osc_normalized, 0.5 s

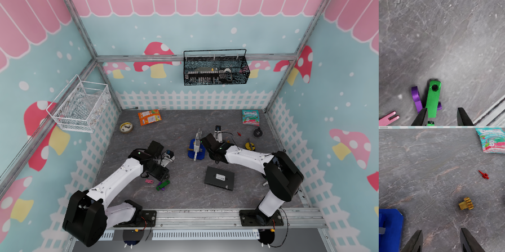R 372 -126 115, 77 -25 -59, -21 -97 14, 42. L 181 167 87, 6 -34 -94, -58 -78 24, 32. Camera -125 46 876, 63 -1 -78, -1 -100 0

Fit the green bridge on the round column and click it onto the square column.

[-0.001, 0.004, 0.000, 0.008, 0.004, 0.001, 0.09, -0.085, 0.058, -0.103, 0.072, -0.053, -0.133, 0.33]
